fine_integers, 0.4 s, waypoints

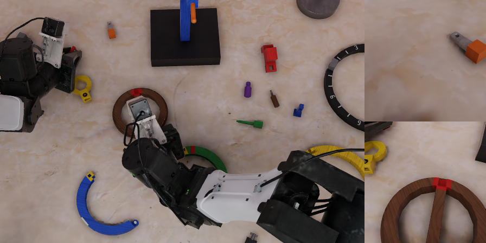R 308 75 56, 80 36 -49, 40 -91 -1, 0. L 493 238 22, 80 -33 -50, -38 -93 0, 21. Camera -6 -1 845, 39 0 -92, 0 -100 0
30843,7517,5628,-24863,-5210,-14550,0,49326,23774,2158,25147,-4915,14506,2071

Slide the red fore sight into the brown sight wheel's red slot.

30833,7499,5599,-24861,-5209,-14551,17,49426,23694,2243,25096,-4914,14557,1731
